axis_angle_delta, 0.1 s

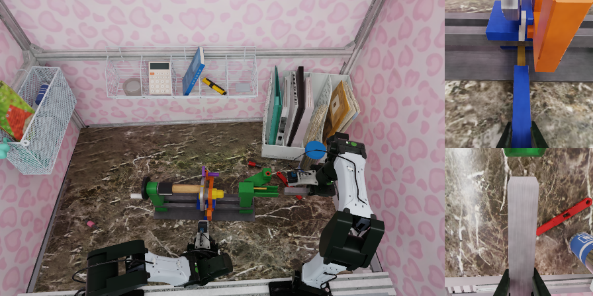R 285 -364 165, 1 20 -98, 100 -8 0, 20. L 199 3 18, 84 -7 -54, -8 -100 1, 16. Camera -88 -45 979, 57 -3 -82, -5 -100 0

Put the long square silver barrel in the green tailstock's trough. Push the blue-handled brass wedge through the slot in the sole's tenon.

right position: 0.0 0.0 0.0; gripper: 0.0
left position: 1.5 0.3 1.7; rotation: -0.62 -0.27 0.73 3.4; gripper: 0.0
